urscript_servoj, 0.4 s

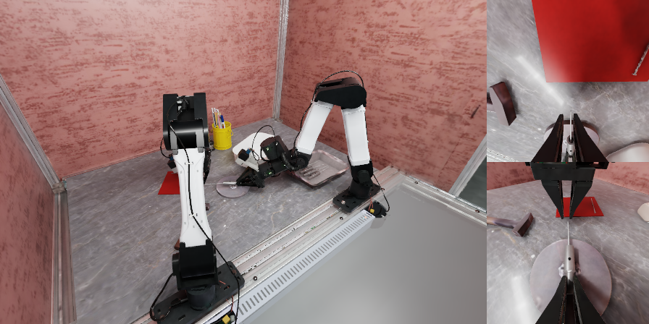R joints 42 110 32 47 -11 -5, 292 5 27, 50 70 -51, 82 -58 0, 12. L joints -26 126 98 -64 0 -82, 367 122 42, -4 2 -100, 83 -56 -4, 17. Camera -270 375 561, 69 -47 -55, -57 -82 0
servoj([0.7369, 1.9198, 0.5601, 0.8191, -0.1867, -0.0869]) # right
rq_move(221) # right
servoj([-0.4462, 2.1913, 1.7153, -1.1241, -0.0020, -1.4327]) # left
rq_move(210) # left

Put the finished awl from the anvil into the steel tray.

servoj([0.7400, 1.8768, 0.5725, 0.6509, -0.1778, -0.0893]) # right
rq_move(185) # right
servoj([-0.3846, 2.4500, 2.2605, -1.3755, -0.2203, -1.3096]) # left
rq_move(208) # left
